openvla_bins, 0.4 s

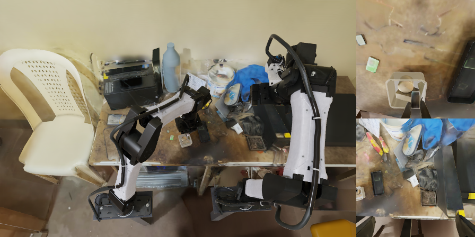R 291 -68 671, 0 6 100, 100 -3 0, 92. L 41 61 884, -1 54 84, 95 -25 17, 8. Camera 845, 0 -53 -85

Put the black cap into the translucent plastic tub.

128 128 128 128 128 128 255 129 132 134 127 127 129 11
